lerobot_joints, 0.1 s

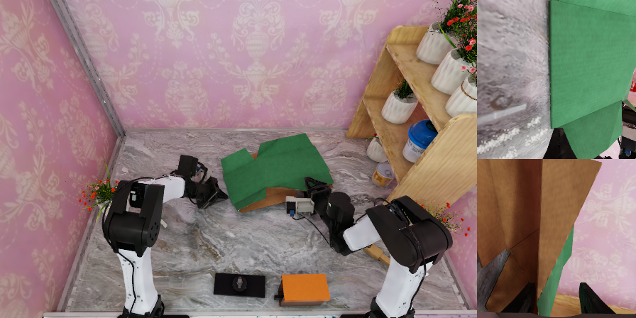R joints 20 106 27 67 1 -89, 413 -164 85, 92 30 -23, 22 7 97, 46. L joints -10 115 66 -14 43 -38, 400 119 31, 20 -73 -65, 20 -62 76, 0. Camera -117 69 891, 62 0 -78, 0 -100 0
{"right_j1.pos": 19.6, "right_j2.pos": 106.2, "right_j3.pos": 27.2, "right_j4.pos": 66.9, "right_j5.pos": 1.4, "right_j6.pos": -89.0, "right_grip.pos": 49, "left_j1.pos": -9.8, "left_j2.pos": 115.0, "left_j3.pos": 66.1, "left_j4.pos": -14.3, "left_j5.pos": 42.7, "left_j6.pos": -37.6, "left_grip.pos": 0}

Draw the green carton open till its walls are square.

{"right_j1.pos": 19.2, "right_j2.pos": 109.2, "right_j3.pos": 28.7, "right_j4.pos": 67.6, "right_j5.pos": 2.6, "right_j6.pos": -89.0, "right_grip.pos": 49, "left_j1.pos": -9.7, "left_j2.pos": 115.3, "left_j3.pos": 67.1, "left_j4.pos": -14.7, "left_j5.pos": 43.0, "left_j6.pos": -36.6, "left_grip.pos": 0}
